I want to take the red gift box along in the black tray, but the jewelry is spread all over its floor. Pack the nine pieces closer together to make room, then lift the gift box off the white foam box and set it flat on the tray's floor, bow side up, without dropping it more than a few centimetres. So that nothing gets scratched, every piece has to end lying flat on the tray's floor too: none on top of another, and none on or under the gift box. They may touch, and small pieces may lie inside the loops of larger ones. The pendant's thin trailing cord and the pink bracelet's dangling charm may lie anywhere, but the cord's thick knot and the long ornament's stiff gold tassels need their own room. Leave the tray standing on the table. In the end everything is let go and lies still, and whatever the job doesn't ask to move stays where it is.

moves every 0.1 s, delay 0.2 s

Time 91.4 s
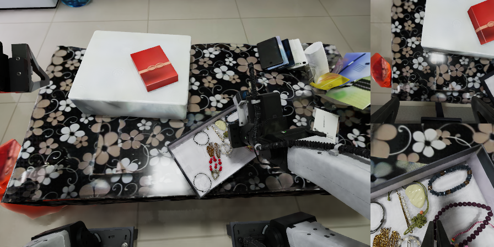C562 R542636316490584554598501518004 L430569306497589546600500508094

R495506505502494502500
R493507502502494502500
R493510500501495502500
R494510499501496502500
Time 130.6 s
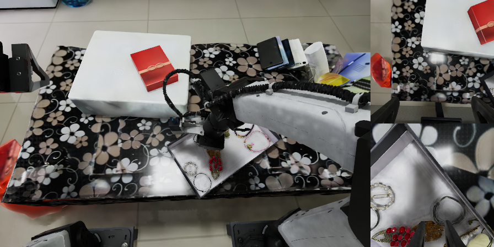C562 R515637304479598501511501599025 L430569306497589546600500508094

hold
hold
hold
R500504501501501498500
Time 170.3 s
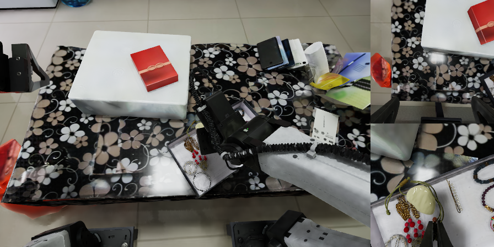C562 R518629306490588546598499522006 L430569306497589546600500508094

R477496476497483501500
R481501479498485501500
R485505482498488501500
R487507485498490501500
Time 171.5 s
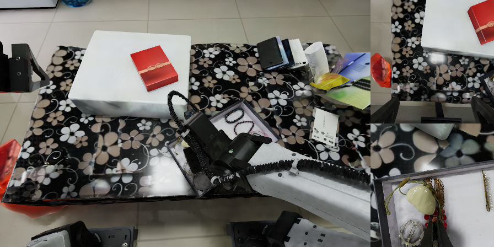C562 R511634297483589542591498540006 L430569306497589546600500508094

R490500495499494503500
R490500495498494502500
R491500494498495502500
R491500494498495502500
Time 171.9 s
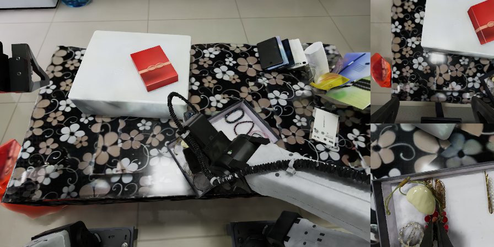C562 R510634298483589542591498541006 L430569306497589546600500508094

R491500495498495502500
R491500495498495502500
R491500494498495502500
R491499495498495502500
R491499495498495502500
R491499495498495502500
R491499495498495502500
R491499495498495502500
R492499495499495502500
R493498497499497502500
R496498499
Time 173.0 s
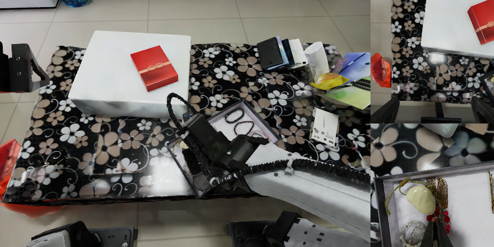C562 R509635297481589541590499543006 L430569306497589546600500508094

R497498500
R497498501
R498498501
R498498501
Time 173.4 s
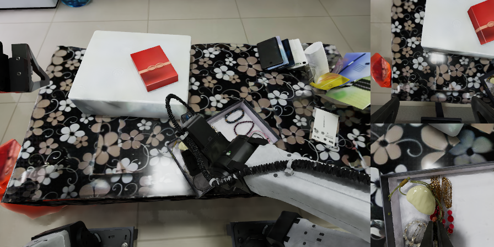C562 R509635296480590539590501544006 L430569306497589546600500508094

R498498501
R498498501
R498498501
R498498501
R491495505503501501500
R484492510505503502500
R479496510505504502500
R477498512506505502500
R487502510505506501500
R496504509504506501500
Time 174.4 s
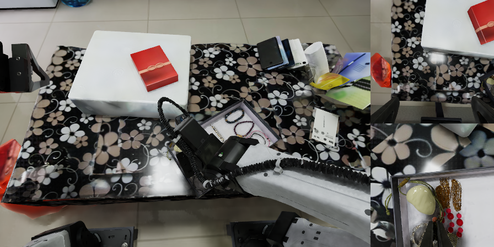C562 R504636295479590539589501546006 L430569306497589546600500508094

R502504509504506501500
R504505507503505500500
R506508504502504499500
R507510503502504498500
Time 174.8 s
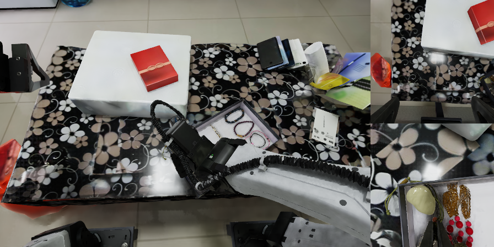C562 R502638296479589540589501545006 L430569306497589546600500508094

R507511502502504498500
R507509503501504498500
R507506503501504498500
R506505501500503499500
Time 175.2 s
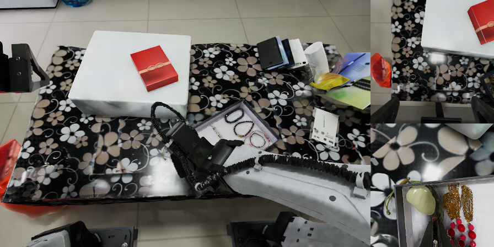C562 R501640296479589541589501545006 L430569306497589546600500508094

R505505499499502499500
R505505498
R505505498
R505505499
R505505499
R505505499
R505504499
R505504499
R505504499
R505504498
R505504498
R504504498
R505504499
R505504499
R505504499
R504504499
R504504499
R504503499
R503502499
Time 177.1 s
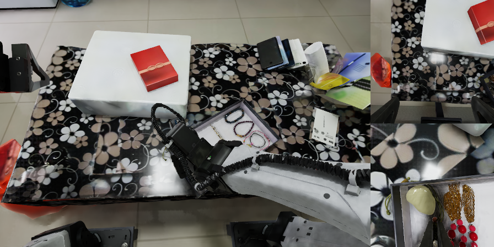C562 R502641296479589540589500545006 L430569306497589546600500508094

R503502499
R503502499
R504502500
R503502500
R503502500
R503502499
R503502499
R503502499500501500514
R503502500500501500513
R503501500500501500509
R502501500
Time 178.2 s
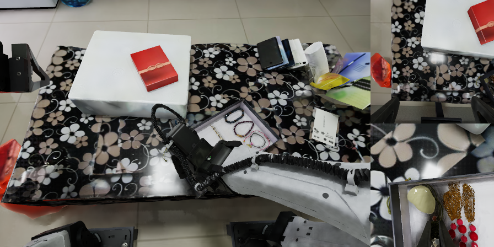C562 R502641296479589540589500545014 L430569306497589546600500508094

R502501499
R502501499
R503487499
R503474499
R508463503498501499500
R510453510498500499500
R521462518495498498507
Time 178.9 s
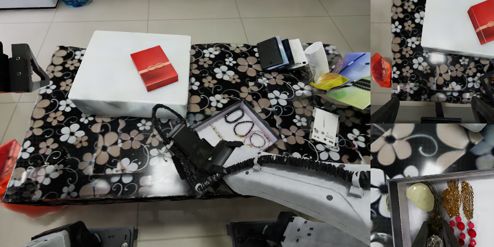C562 R503640295480590539589500545018 L430569306497589546600500508094

R533477520492496494507
R530490512491495494500
R528493511490492494500
R527495514489490494500
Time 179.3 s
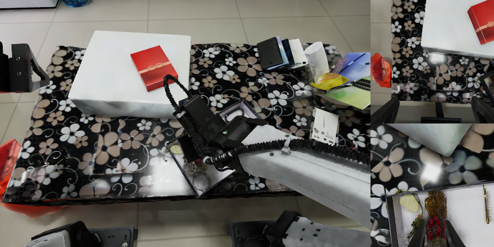C562 R509630304481590538591501542024 L430569306497589546600500508094

R531496520488490493500
R533497521488491493500
R529497515488490494500
R524497509489490495500
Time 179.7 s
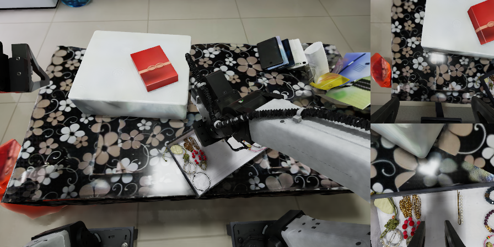C562 R518629311485594531589500545024 L430569306497589546600500508094

R517503503491491496500
R511507499492493497500
R508510497493494498500
R507508499494496499500
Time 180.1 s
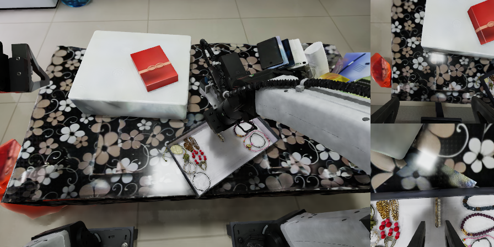C562 R525630317488596524587499550024 L430569306497589546600500508094

R505503499496497500500
R502502498496498500500
R500503498497498500500
R500505498497499500500
